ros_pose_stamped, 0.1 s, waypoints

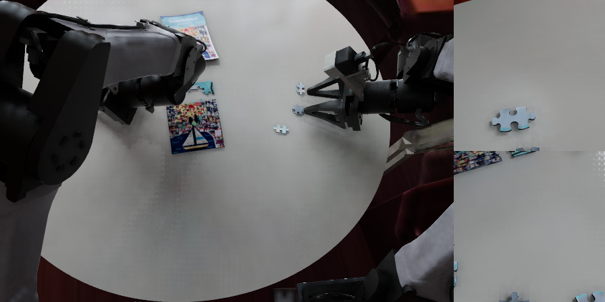R 359 -226 27, 29 82 -49, 94 -35 -2, 41. L 402 187 17, 28 83 -48, 94 -34 -3, 37. Camera 49 -6 545, 38 -8 -92, -9 -99 5
right_pose: {position: {x: 0.3588, y: -0.2259, z: 0.0268}, orientation: {x: -0.710, y: -0.490, z: -0.410, w: 0.295}}
right_gripper: {position: 0.0410}
left_pose: {position: {x: 0.4016, y: 0.1866, z: 0.0172}, orientation: {x: -0.708, y: -0.491, z: -0.407, w: 0.303}}
left_gripper: {position: 0.0371}

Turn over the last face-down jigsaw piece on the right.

right_pose: {position: {x: 0.3546, y: -0.2184, z: 0.0227}, orientation: {x: -0.707, y: -0.488, z: -0.412, w: 0.303}}
right_gripper: {position: 0.0422}
left_pose: {position: {x: 0.4029, y: 0.1896, z: 0.0202}, orientation: {x: -0.708, y: -0.489, z: -0.404, w: 0.312}}
left_gripper: {position: 0.0374}
